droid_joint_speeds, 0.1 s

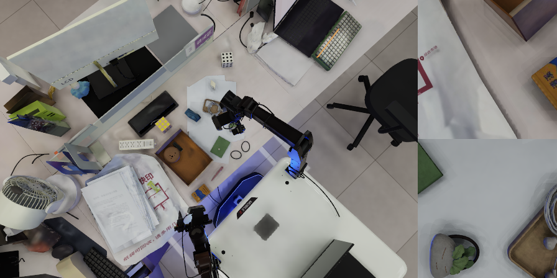R joints 4 110 100 -70 -10 -63, 399 -240 136, 11 19 -98, 93 -37 3, 87. L joints -31 49 31 -27 -13 24, 247 195 127, 69 -18 -70, -60 -69 -41, 71. Camera 307 0 1279, 9 -10 -99, -73 -69 0

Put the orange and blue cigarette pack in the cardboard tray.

[-0.42, -0.06, -0.01, -0.23, 0.02, -0.59, 0.00, -0.05, 0.40, 0.27, -0.22, 0.07, 0.22, 0.19]
